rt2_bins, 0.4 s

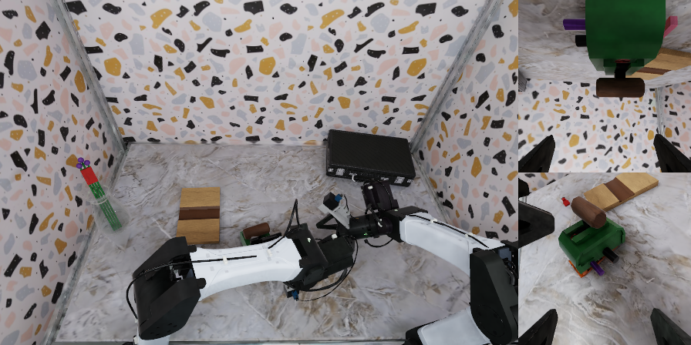R 281 -103 124, 14 81 -57, 91 -33 -25, 87. L 253 24 172, 75 24 -61, -32 95 -3, 97. Camera -136 88 848, 66 -4 -75, -2 -100 3

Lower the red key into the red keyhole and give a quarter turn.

0 128 128 128 128 128 128 30 151 185 128 122 168 175 2
